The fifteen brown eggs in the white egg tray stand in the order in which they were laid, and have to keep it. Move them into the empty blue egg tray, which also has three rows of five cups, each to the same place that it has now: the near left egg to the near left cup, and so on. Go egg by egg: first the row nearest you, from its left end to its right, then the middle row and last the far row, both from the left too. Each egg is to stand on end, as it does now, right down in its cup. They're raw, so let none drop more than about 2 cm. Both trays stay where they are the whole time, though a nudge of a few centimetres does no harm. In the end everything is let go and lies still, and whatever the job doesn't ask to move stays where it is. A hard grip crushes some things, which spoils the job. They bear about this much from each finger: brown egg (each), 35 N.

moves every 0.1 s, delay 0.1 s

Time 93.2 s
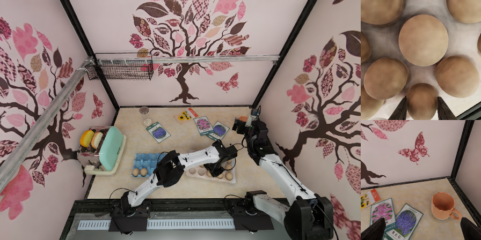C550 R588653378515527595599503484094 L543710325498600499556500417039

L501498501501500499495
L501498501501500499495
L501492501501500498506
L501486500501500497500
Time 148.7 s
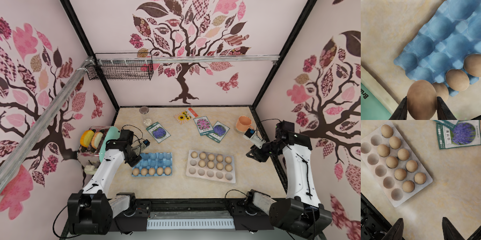C550 R586666335466588533570500571049 L435693338500597525569518430038

L494507501
L495505501
L497503501
L498502501
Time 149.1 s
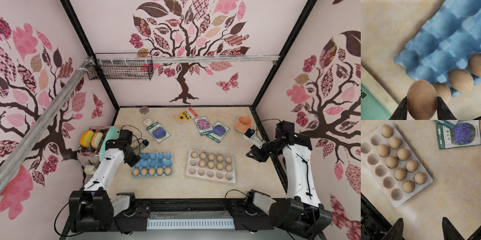C550 R586666335466588533570500571049 L434694338500597524571517432038

L499502500
L499502500
hold
hold
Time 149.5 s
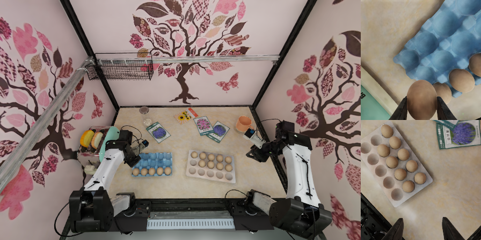C550 R586666335466588533570500571049 L434695338500597524571517432038

L500498501
L500498501
hold
hold
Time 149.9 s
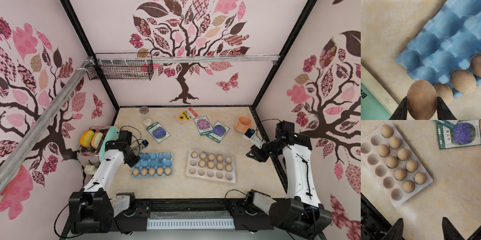C550 R586666335466588533570500571049 L433695339499597525571518432038

hold
L501509500495500500500
L500517500490499500500
L500524500486499499500
L500524501486500499500
L500516504489500500500
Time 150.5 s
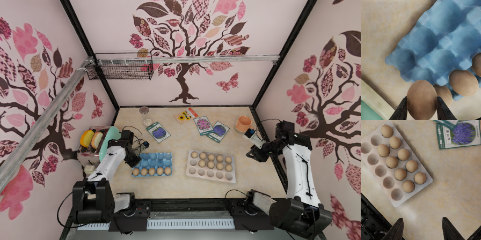C550 R586666335466588533570500571049 L433701338500599515571511430038

L500511506492500500500
L500507507494500500500
L500506506495500500500
L500505505495500500500
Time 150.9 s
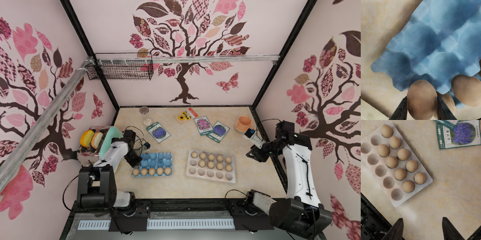C550 R586666335466588533570500571049 L433706338500600506571504430038

L500505505495500500500
L500505504495500500500
L500504503496500500500
L501502502496500500500
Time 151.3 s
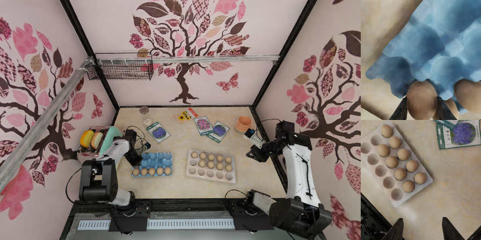C550 R586666335466588533570500571049 L433708339500600501571501430038

hold
hold
hold
hold
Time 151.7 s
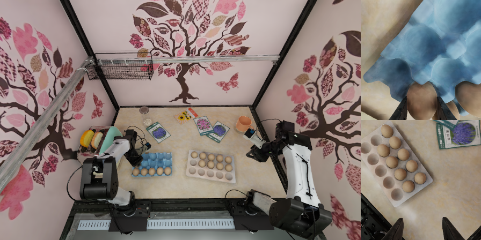C550 R586666335466588533570500571049 L433709339500600500571500430038

hold
hold
hold
hold
